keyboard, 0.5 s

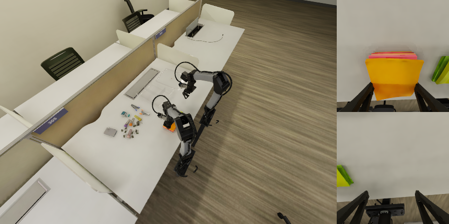R 188 924 785, 0 100 1, 61 0 79, 93. L 12 972 497, 1 100 3, 49 -3 87, 75. Camera 1016, 0 84 54, 100 0 0

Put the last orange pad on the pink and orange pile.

L> a1 l1 z18
